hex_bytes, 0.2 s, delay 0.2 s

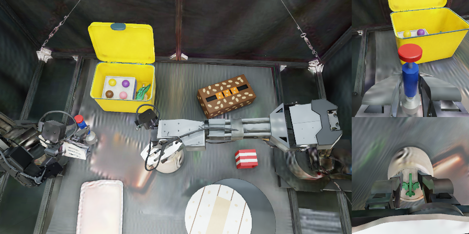R -22 746 175, 0 100 1, -82 1 -58, 25. L -307 733 261, 28 47 84, 95 -1 -31, 22. Camera 871, 0 93 37, 100 0 0

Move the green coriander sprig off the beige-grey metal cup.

800800806800800800A407BF7E481E7FB7F77F1E75
